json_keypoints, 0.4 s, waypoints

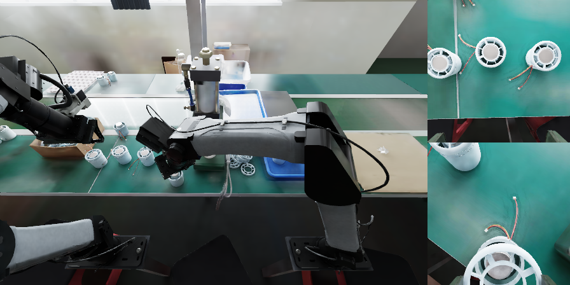R 230 149 110, 38 30 -87, 58 -81 -2, 56. L 246 384 220, 40 -2 -92, -1 -100 2, 75. Camera -79 11 565, 67 0 -74, 1 -100 0
{"right": {"points": [184.3, 112.4, 215.0, 208.4, 179.5, 111.3, 252.6, 118.0, 109.5]}, "left": {"points": [198.2, 386.4, 330.2, 246.0, 336.8, 221.1, 246.5, 432.1, 219.6]}}

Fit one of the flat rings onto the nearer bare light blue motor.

{"right": {"points": [187.3, 116.0, 203.3, 213.1, 175.2, 97.1, 250.5, 122.2, 96.5]}, "left": {"points": [198.1, 386.4, 330.2, 246.0, 336.7, 221.1, 246.5, 432.2, 219.6]}}
